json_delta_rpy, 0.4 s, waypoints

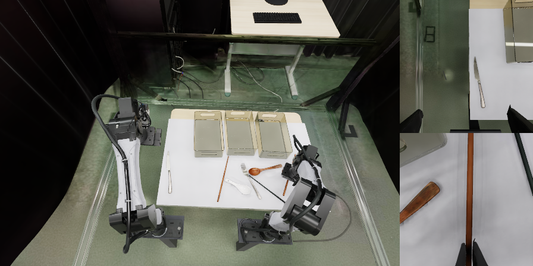R 244 -364 47, 22 -12 -97, -43 -90 2, 6. L 272 274 305, 45 1 -89, -1 -100 -2, 92. Camera -154 48 981, 56 2 -83, 4 -100 0

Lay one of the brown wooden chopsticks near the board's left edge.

{"right": {"position": {"x": 6.6, "y": -0.8, "z": 10.3}, "rotation": {"roll": -0.3, "pitch": -2.0, "yaw": 0.5}, "grip": 0.00}, "left": {"position": {"x": 0.2, "y": 0.0, "z": 0.2}, "rotation": {"roll": 0.0, "pitch": -0.1, "yaw": 0.0}}}
